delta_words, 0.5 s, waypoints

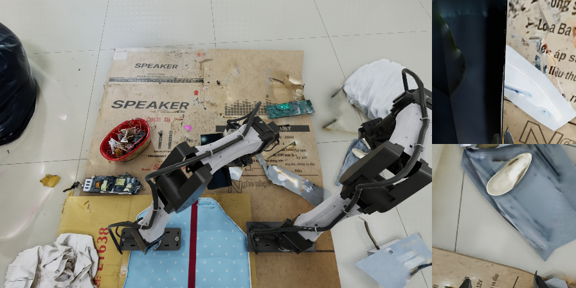R 509 689 298, 12 99 3, 30 -1 -95, 45. L 33 738 253, -35 93 6, 93 34 16, 2. Camera 834, -1 92 40, 100 1 0

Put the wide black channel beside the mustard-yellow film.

R right 0 open 1 L left 36 up 33 away 9 tipaway 2 tipright 2 close 2
